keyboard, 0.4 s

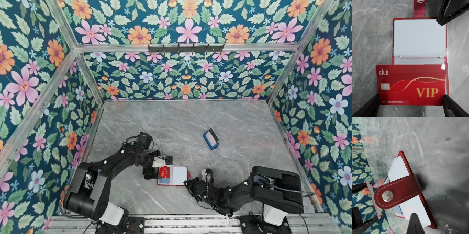R 43 885 291, -59 58 56, 42 82 -39, 0. L -87 852 348, 48 88 3, -2 5 -100, 85. Camera 907, -1 78 62, 100 1 0

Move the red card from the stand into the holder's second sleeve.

R> d9 f15 s5 k1 l4 L> d1 f5 s1 j1 x6
